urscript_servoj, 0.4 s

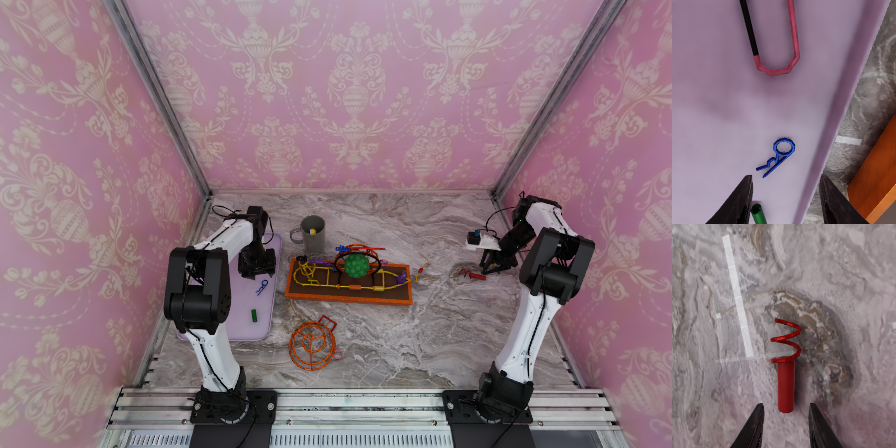R joints -22 135 112 -85 -17 -101, 371 -406 52, -17 39 -91, 94 -21 -27, 32. L joints -3 109 76 -57 0 -12, 343 286 58, 0 1 -100, 15 -99 -1, 48. Camera -120 58 882, 63 0 -78, 0 -100 0
servoj([-0.3802, 2.3628, 1.9474, -1.4806, -0.2948, -1.7662]) # right
rq_move(168) # right
servoj([-0.0490, 1.9036, 1.3327, -0.9988, 0.0024, -0.2048]) # left
rq_move(124) # left

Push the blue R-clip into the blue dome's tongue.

servoj([-0.3604, 2.3558, 1.8515, -1.3925, -0.3099, -1.7500]) # right
rq_move(181) # right
servoj([-0.0416, 1.9285, 1.2629, -0.8967, 0.0019, -0.1978]) # left
rq_move(139) # left
